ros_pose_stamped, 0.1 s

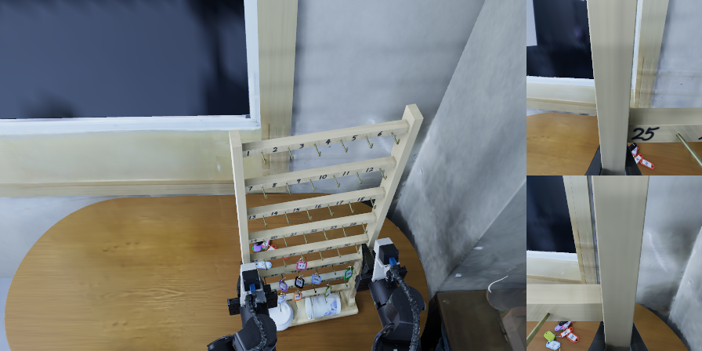R 342 -214 331, 98 19 -2, 19 -98 1, 14. L 291 51 328, 98 19 0, 19 -98 -1, 14. Camera -115 1 1210, 59 1 -81, 1 -100 -1
right_pose: {position: {x: 0.3420, y: -0.2141, z: 0.3305}, orientation: {x: -0.711, y: -0.070, z: -0.696, w: 0.065}}
right_gripper: {position: 0.0141}
left_pose: {position: {x: 0.2909, y: 0.0509, z: 0.3278}, orientation: {x: -0.706, y: -0.065, z: -0.702, w: 0.069}}
left_gripper: {position: 0.0143}

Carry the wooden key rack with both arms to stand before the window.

right_pose: {position: {x: 0.3409, y: -0.2150, z: 0.3463}, orientation: {x: -0.706, y: -0.071, z: -0.702, w: 0.062}}
right_gripper: {position: 0.0000}
left_pose: {position: {x: 0.2901, y: 0.0499, z: 0.3409}, orientation: {x: -0.702, y: -0.066, z: -0.706, w: 0.065}}
left_gripper: {position: 0.0000}
